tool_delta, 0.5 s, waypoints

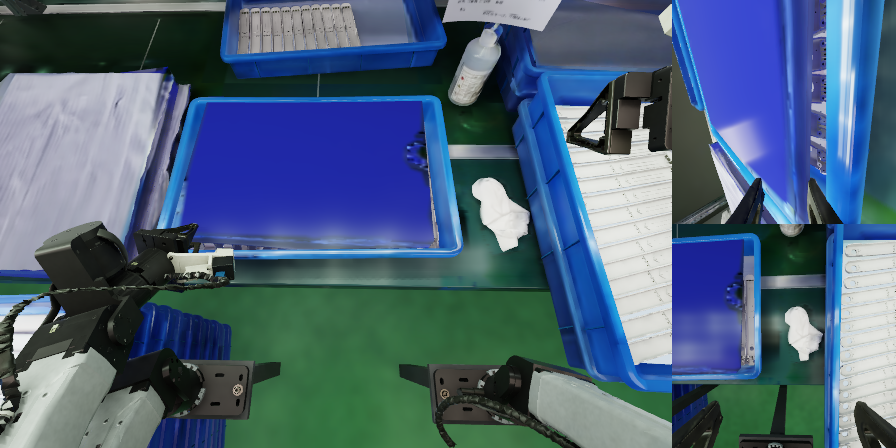R 298 256 209, -1 89 45, 100 3 -2, 93. L -259 499 191, 15 64 75, -8 77 -64, 33. Camera 588, -1 92 39, 100 1 0

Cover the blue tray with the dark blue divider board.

R500500500 L502488455494498490517
